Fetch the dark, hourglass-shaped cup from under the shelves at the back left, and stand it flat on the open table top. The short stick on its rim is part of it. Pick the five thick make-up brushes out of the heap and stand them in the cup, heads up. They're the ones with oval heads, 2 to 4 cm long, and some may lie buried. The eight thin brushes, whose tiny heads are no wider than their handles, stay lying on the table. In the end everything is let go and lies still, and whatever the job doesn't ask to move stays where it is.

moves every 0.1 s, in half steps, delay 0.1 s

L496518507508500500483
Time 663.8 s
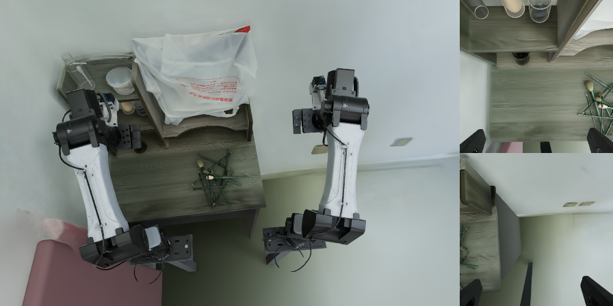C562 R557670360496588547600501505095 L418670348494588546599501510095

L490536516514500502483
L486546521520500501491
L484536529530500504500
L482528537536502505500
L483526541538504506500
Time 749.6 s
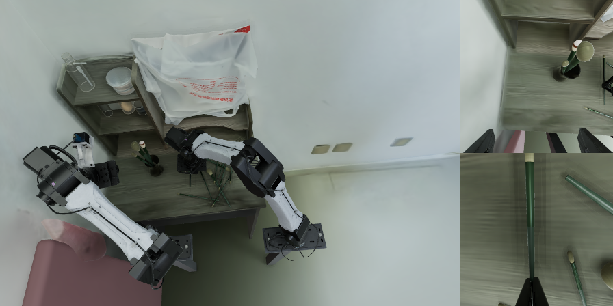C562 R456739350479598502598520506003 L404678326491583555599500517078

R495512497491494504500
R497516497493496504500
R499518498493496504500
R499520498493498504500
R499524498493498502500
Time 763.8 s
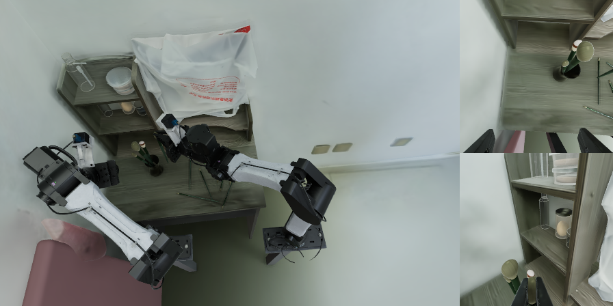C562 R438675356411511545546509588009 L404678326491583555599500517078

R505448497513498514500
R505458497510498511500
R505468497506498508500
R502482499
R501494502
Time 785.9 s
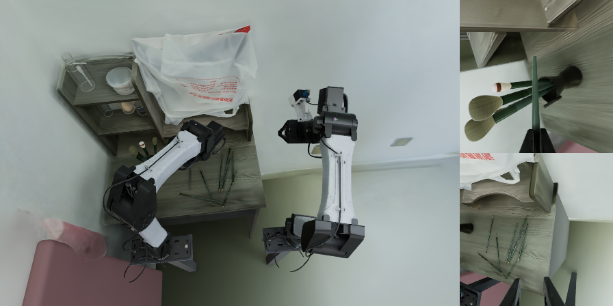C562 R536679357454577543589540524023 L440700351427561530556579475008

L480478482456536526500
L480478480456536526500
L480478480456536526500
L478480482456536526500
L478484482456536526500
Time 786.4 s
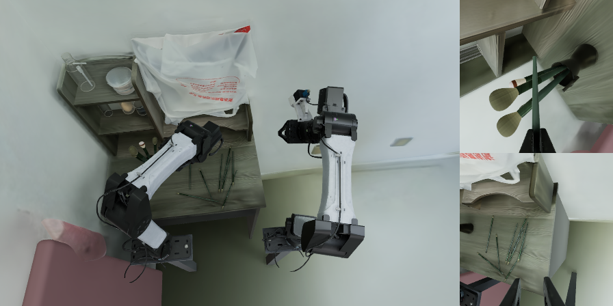C562 R536679357454577543589540524023 L437694349425558532536576446008

L478488482454534527500
L478492482454534527500
L478494482454534527500
L478496482454534527500
L476496481454532527500
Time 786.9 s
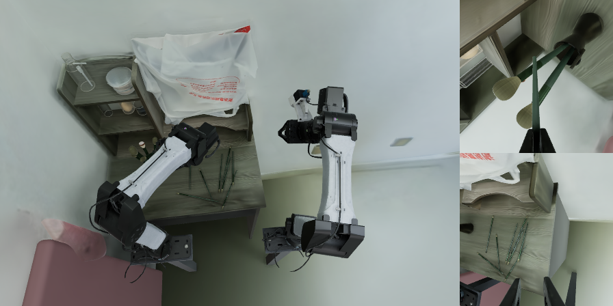C562 R536679357454577543589540524023 L434690347425555536511564424008

L476498483453532529500
L475504485453530529500
L475506485451530528500
L474510487453528529500
L476512488454528527500
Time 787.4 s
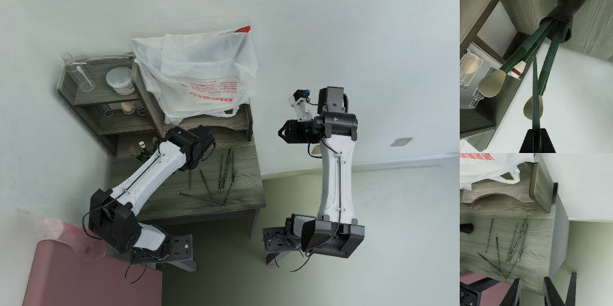C562 R536679357454577543589540524023 L430688344423552537485542410008

L484512492466520520500
L485512494466520518500
L483512493466520520500
L485514494473516516500
L485514496471518517500
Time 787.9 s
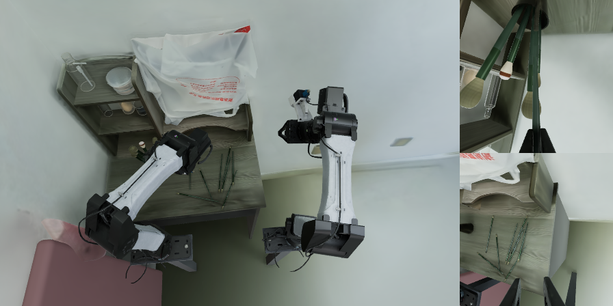C562 R536679357454577543589540524023 L428688343422550538467518407008

L482514497466520518500
L484514498473516516500
L490512499481510509500
L496512501489504503500
L498514501493500502500
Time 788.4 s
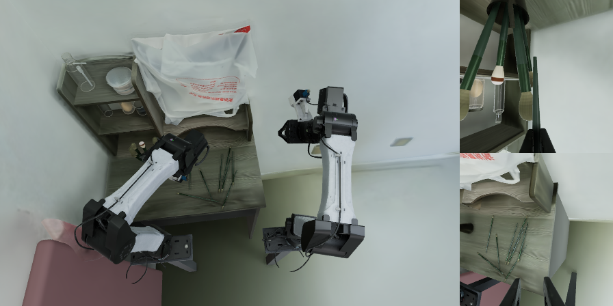C562 R536679357454577543589540524023 L425688342421548539457502410008

L498514499
L498514499
L498514499
L498512499
L500510500
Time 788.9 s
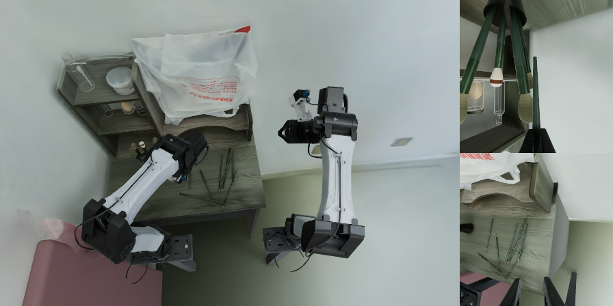C562 R536679357454577543589540524023 L425688342421548538456500410008

L500506500
L500504500
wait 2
L502510515503500497500
L502518530508500494500
L502520538505502495500
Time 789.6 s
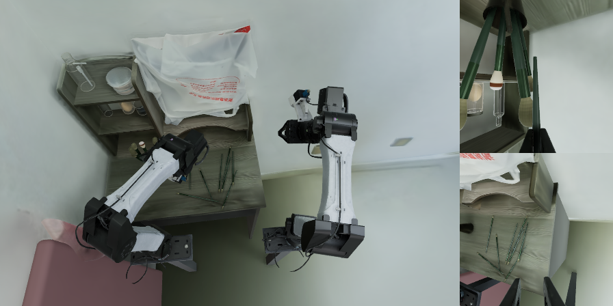C562 R536679357454577543589540524023 L425690343421548538457501410008

L502520540505502497500
L504518538
L503520536
L501522533
L500524531
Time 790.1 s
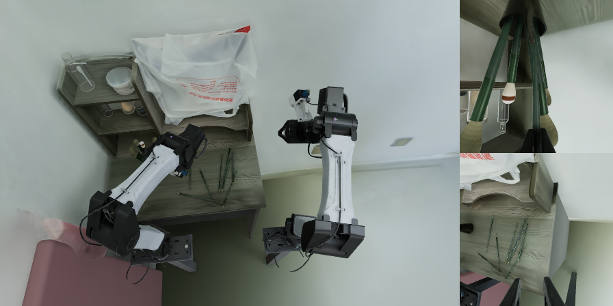C562 R536679357454577543589540524023 L424694349421548538458502409008

L501526529504504501500
L501528527
L503532521505502503500
L504536518507502504500
L503538511507502506500
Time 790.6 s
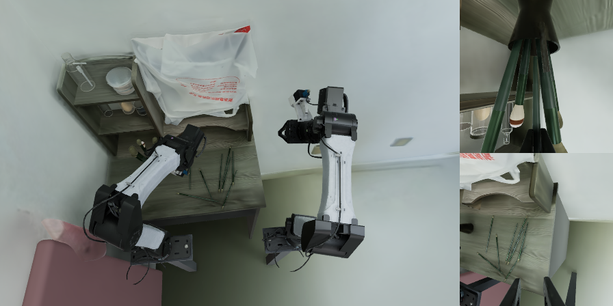C562 R536679357454577543589540524023 L424701353421548538457502410008

L502532509507502504500
L504522509507502504500
L504514509507502504500
L504512507505502503500
L503512505505500505500
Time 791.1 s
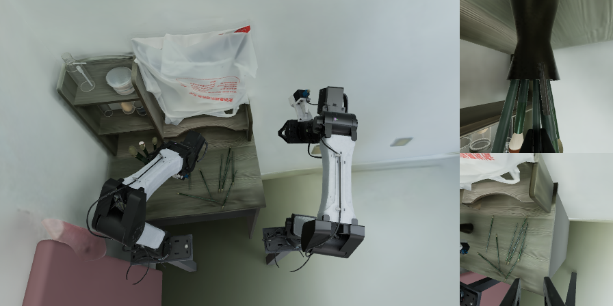C562 R536679357454577543589540524023 L423708353420546539457501410008

L503506505
L501506502503502505500
L500506500
hold
L503498505
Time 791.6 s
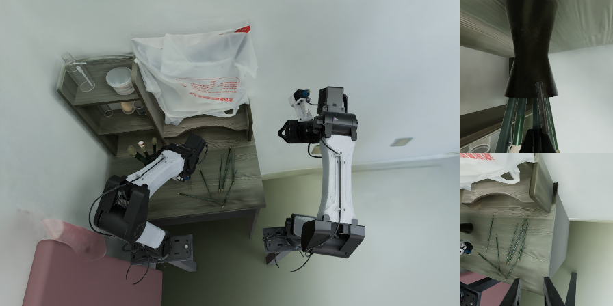C562 R536679357454577543589540524023 L423712352419546538457500410008

L504492509
L504492507
L503492505
L503492505
L503492505
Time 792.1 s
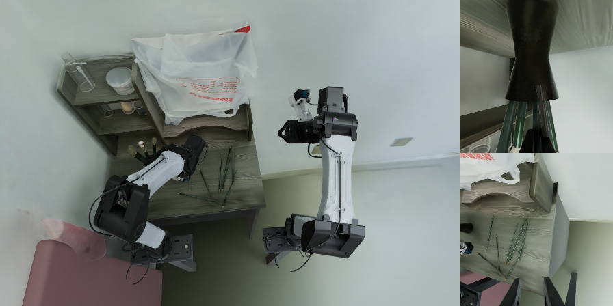C562 R536679357454577543589540524023 L423712352420545538457500410008

L501494504
L501494502
L502496501
hold
hold
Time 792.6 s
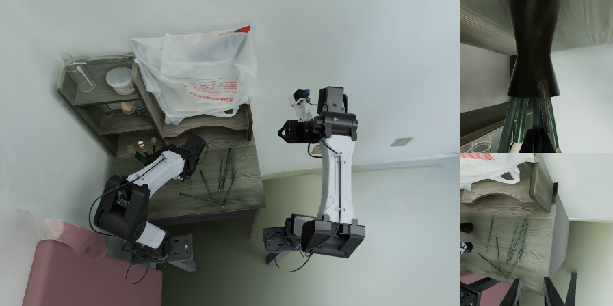C562 R536679357454577543589540524023 L423711353419544539457501410008

hold
hold
L500500500498498499514
L500500500498500499512
L500500500498500499508
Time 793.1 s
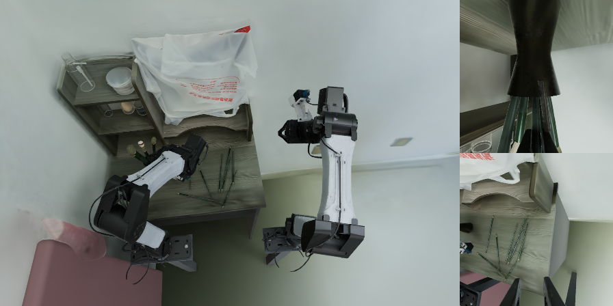C562 R536679357454577543589540524023 L423711353419544539457501410015

hold
hold
hold
L518490494
L533480486
L550472476500502500500
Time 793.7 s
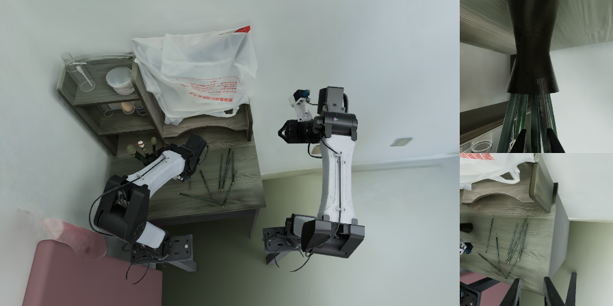C562 R536679357454577543589540524023 L424710353419544540456501410020

L550472466498502499500
L549472457496508501500
L542474457496512501500
L536478460496514501500
L518484470496508499500
